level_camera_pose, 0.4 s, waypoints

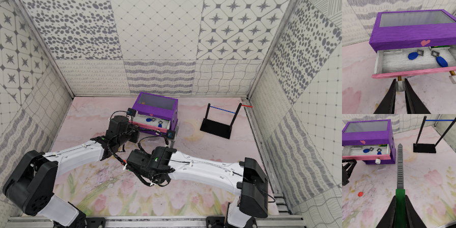R -5 672 337, 18 69 70, 96 3 -27, 17. L -166 739 513, 28 57 77, 94 0 -35, 18. Camera 884, 0 78 63, 100 -1 0
R499668334518569570596503473017 L459685378528557577594500465018

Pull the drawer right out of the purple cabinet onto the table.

R512666328519569570596500473000 L457685373529557577594500465000
